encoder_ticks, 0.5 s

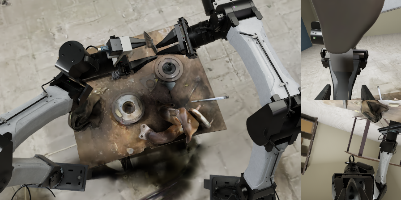R joints 21 121 118 -71 -65 92, 356 -4 260, -23 88 -41, -91 -35 -24, 16. L joints -25 87 46 49 46 8, 330 21 303, 32 -94 9, -91 -33 -24, 40. Camera 30 5 844, 29 1 -96, 7 -100 1
2293,3430,3390,1239,1313,3089,16,1759,3042,2572,2605,2568,2140,40

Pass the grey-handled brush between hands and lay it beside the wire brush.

2292,3432,3395,1234,1314,3085,0,1757,3056,2591,2604,2566,2145,0
